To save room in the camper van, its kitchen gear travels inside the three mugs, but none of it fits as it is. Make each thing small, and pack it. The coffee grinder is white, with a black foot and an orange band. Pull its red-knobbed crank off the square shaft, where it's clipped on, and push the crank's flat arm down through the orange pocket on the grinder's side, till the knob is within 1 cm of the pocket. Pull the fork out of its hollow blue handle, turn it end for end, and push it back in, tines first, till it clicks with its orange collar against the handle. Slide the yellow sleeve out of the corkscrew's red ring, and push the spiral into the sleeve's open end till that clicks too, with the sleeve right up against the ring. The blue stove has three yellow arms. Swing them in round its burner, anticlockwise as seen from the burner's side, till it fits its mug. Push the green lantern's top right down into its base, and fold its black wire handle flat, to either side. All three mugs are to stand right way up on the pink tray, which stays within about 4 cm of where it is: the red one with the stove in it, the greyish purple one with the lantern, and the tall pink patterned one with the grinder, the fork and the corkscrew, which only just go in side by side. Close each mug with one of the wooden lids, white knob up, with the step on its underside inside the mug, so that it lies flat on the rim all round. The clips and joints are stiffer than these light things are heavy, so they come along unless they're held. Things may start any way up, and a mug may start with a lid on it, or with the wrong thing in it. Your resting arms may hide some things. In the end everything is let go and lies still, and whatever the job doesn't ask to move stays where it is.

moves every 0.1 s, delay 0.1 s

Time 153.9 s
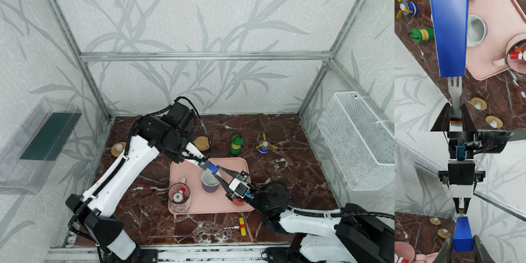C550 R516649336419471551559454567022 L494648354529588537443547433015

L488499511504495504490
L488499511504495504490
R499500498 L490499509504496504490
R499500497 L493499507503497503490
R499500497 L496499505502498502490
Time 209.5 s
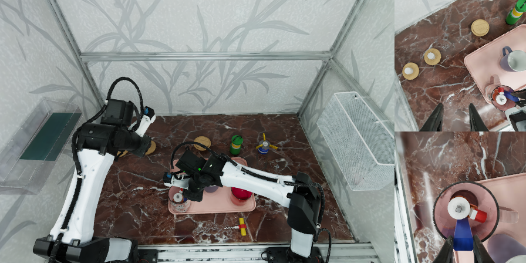C550 R491688329462592506515500599021 L456640356517583553589510456032

R499502501
R499501501
hold
hold
R500502501
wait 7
R498504500500500497490
R496506500500500495490
R495508501499500493490
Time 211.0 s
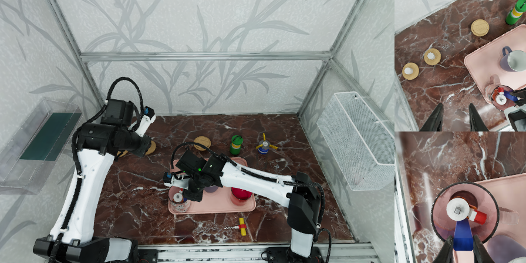C550 R491689330462592506516500599021 L456640356517583553589510456032

R496509502499501492490
R499508500500501493490
R501506498500500495490
R502503497500500496490
R501503498500500497490
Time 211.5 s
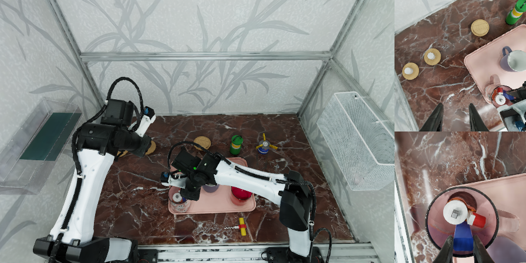C550 R490690331466594505516500599021 L456640356517583553589510456032

R501503498500500497490
R500503498
R500503499
R500503499
R501502500
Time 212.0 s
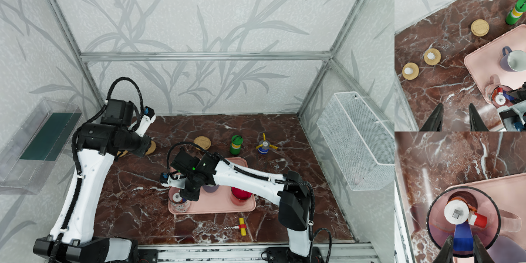C550 R490690330467594505515500599021 L456640356517583553589510456032

hold
hold
hold
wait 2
R500500500500500500514 L500500500500500500508
R500500500500500500506 L500500500500500500508
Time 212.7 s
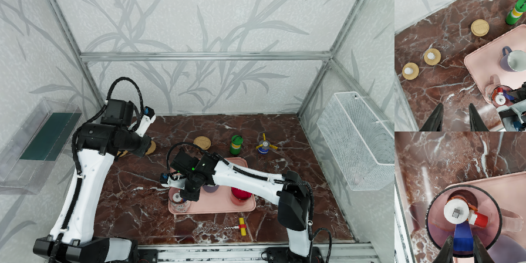C550 R490691330468595505516499599021 L456640356517583553589510456034

R500500500500500500505 L500500500500500500505
hold
hold
hold
hold
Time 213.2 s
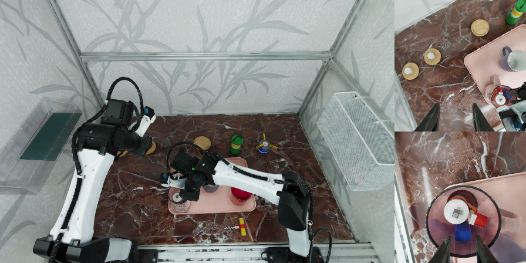C550 R490691331468595506516499599028 L456640356517583553589510456040

R510487498499502498500
R519473495498504496500
R530454503501516502500
R539439512504526508500
R562441518506535511500 L515508494501507503500
R580451524507539511500 L530517489502514507500
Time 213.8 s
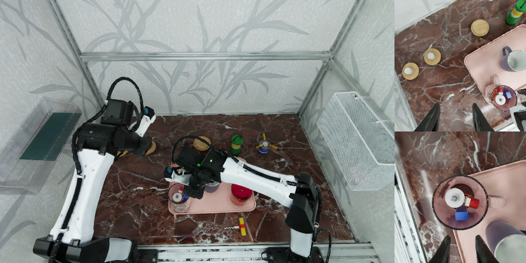C550 R496679331467594510528499596028 L456640356517583553589510456040

R592472527506540508500 L548526480502525511500
R591484529506539507500 L555525475504531513500
R587491530507536507500 L559524474506538514500
R585492530508534507500 L562526473507542515500
R583491529509531507500 L565528472508548516500
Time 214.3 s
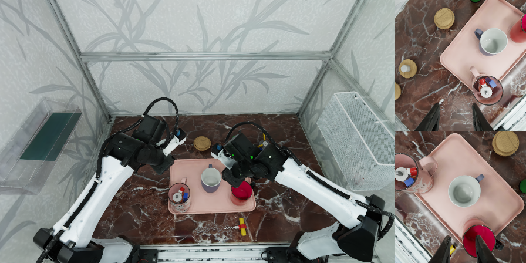C550 R533669340470590533571498570028 L478653345526588540563516424040

R581491529509529507500 L567530472508551516500
R577492527508525506500 L568534473508555517500
R573492525508522505500 L569537473508558517500
R562492521507516503500 L567538471508561516500
R553492517506511503500 L566537470509563514500
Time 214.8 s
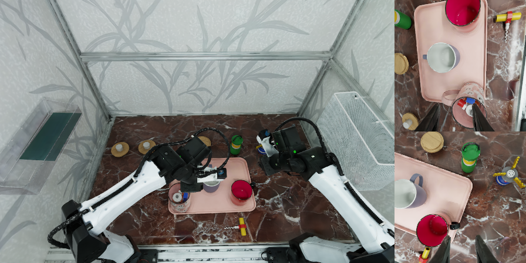C550 R565666350482585549593499537028 L503666333531592525502525403040

R530494510505504502500 L564532471508565511500
R511495505504499502500 L565528471508566509500
R497495502504496501500 L561529473506565507500
R496495502504496501500 L557532472505564507500
R497495502504497501500 L548536475504559506500
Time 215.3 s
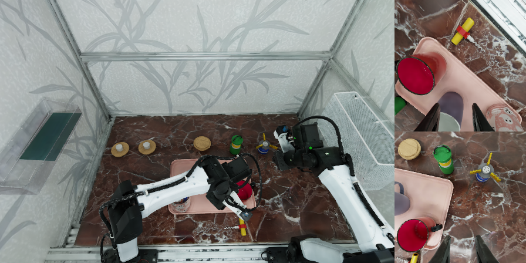C550 R579665354487584553597499524028 L531684321524597506423523440040

R497495502504497501500 L542537478503555505500
R498496501504498501500 L528538482502542504500
R499497500503498500500 L519537487500530503500
L509524490500518502500
L505512493499511501500
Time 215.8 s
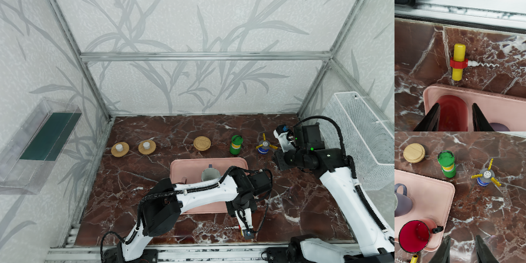C550 R578664355485582556596499527028 L544699316518598497402518487040

R500503500 L502504493499507500500
R501503500 L500502492498504501500
L500502492498503501500
L499502492498502502500
L498503493498502502500
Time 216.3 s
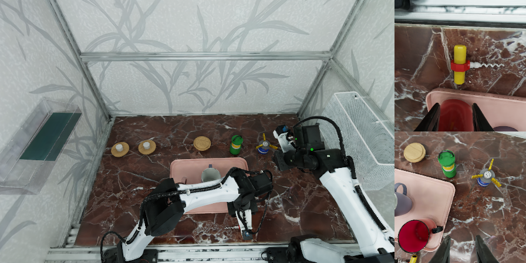C550 R578664355485582556596499527028 L546701316519598497402519495040

L498503495
L498502497
L498501499
hold
L501498500
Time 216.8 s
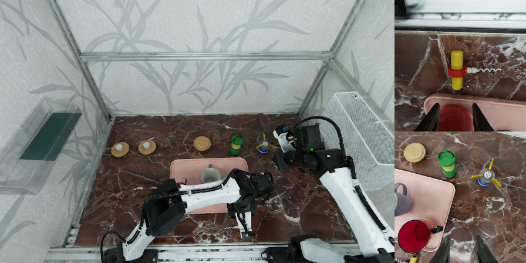C550 R578664355485582556596499527028 L545702314517598495401517496040

L501498500
hold
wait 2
L504510501501500499500
L508519501501500498500
L508521501
